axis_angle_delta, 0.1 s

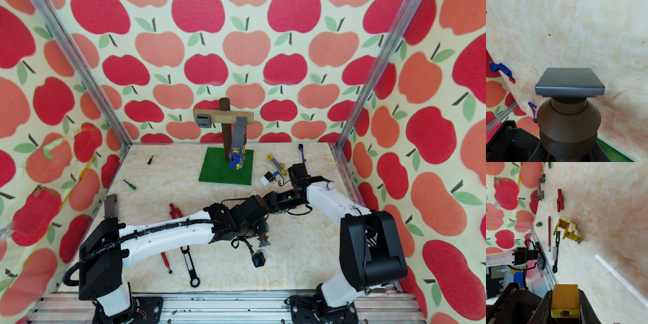R 279 -107 140, -4 87 -49, 32 -45 -83, 26. L 220 -112 122, 31 -47 -83, -6 86 -50, 29. Camera -59 -56 798, 65 0 -76, 0 -100 0

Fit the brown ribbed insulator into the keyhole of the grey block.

right position: 0.0 0.0 0.0; rotation: 0.92 -0.36 0.17 0.3; gripper: 4.9
left position: -0.1 0.1 -0.1; rotation: 0.90 0.44 -0.02 0.2; gripper: 0.0
